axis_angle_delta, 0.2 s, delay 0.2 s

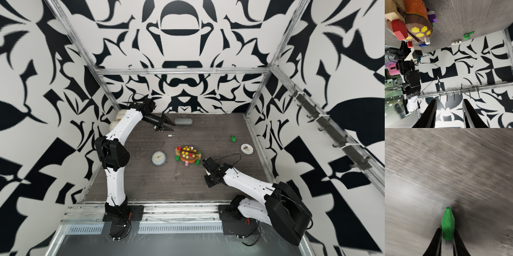R 165 -180 16, 16 7 -99, 41 -91 0, 13. L 405 54 239, -12 -88 -46, 94 -25 23, 31. Camera -54 -57 801, 63 -1 -78, -1 -100 1

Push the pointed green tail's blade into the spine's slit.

right position: 1.4 1.5 5.1; rotation: 0.64 -0.32 0.70 4.3; gripper: 0.0
left position: 0.0 0.2 0.1; rotation: -0.03 -1.00 -0.04 0.6; gripper: 4.3
